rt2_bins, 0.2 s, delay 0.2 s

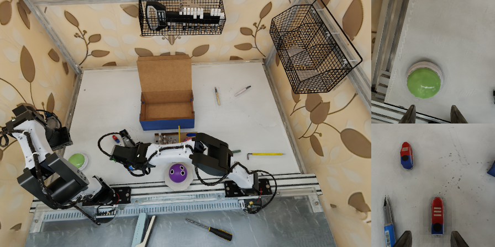R 187 199 58, 55 35 -76, 50 -87 -4, 40. L 196 455 143, 15 5 -99, 35 -94 0, 38. Camera -141 -33 889, 48 -2 -88, -6 -100 -1

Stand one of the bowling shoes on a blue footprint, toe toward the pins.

0 132 126 128 127 125 125 145 127 127 127 126 130 128 150
